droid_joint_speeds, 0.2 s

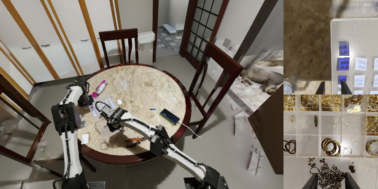R joints 57 166 166 -70 9 25, 353 181 23, 32 20 -93, 51 -86 -1, 39. L joints 9 143 129 -65 -4 -19, 520 402 40, 17 10 -98, 48 -88 0, 22. Camera -96 6 799, 69 -1 -72, -4 -100 -2

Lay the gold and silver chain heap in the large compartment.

[0.00, 0.00, 0.00, 0.00, 0.00, 0.00, 0.62, 0.00, 0.00, 0.00, 0.00, 0.00, 0.00, 0.76]
